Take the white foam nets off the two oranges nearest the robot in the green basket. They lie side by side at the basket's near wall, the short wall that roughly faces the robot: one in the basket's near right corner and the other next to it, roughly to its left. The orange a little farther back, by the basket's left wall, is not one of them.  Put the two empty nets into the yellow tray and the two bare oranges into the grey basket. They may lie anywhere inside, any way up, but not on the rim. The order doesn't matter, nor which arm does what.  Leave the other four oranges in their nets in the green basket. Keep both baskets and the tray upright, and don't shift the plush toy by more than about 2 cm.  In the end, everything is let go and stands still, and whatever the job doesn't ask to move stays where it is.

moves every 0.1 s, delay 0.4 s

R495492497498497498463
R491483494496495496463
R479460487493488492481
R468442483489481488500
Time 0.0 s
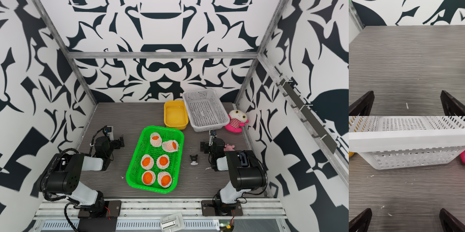C551 R558715374500553585600497502092 L408704377496541591600502504092

R456440473484476484500
R450453460477474481500
R443485444471475479500
R442505435469477477500
R442516433472480477500
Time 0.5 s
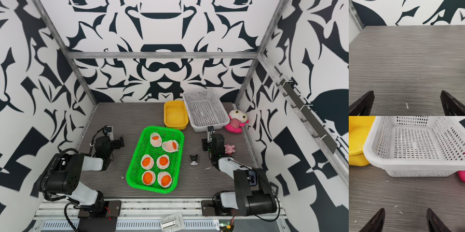C551 R551698372493553584598490514056 L408704377496541591600502504092

R444514437476482477500
R445511443480485479500
R446507447483486480500
R446503449485487481500
R445501450486487482500
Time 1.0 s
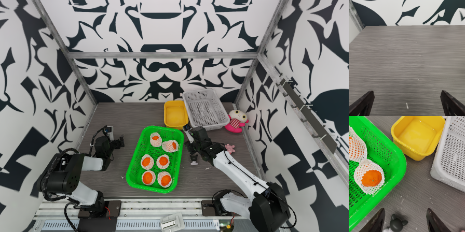C551 R521685355477574563581479555056 L408704377496541591600502504092

R444501451486487482500
R444501451486486482500
R452501455487487483500
R459501457487488484500
R476502466489491487500
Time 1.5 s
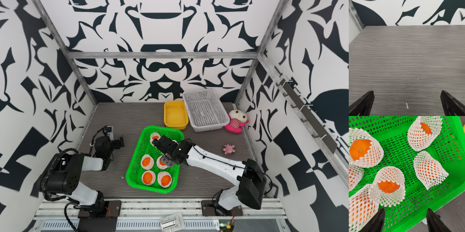C551 R491687334481590539556477580056 L408704377496541591600502504092

R487502474491494489500
R502503484494497491500
R506501490496499493500
R508501493497500495500
R505501494498500496500
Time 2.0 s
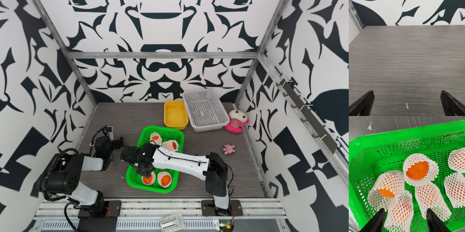C551 R468687319488596525536481591056 L408704377496541591600502504092

R503501495498500497500
R503501496498500497500
R502501497
R502501498
R501501498
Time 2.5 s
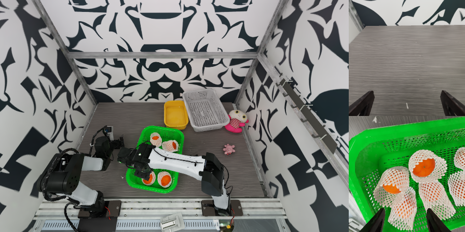C551 R468687317493597522534482592056 L408704377496541591600502504092

hold
hold
hold
hold
R498508502500501501492
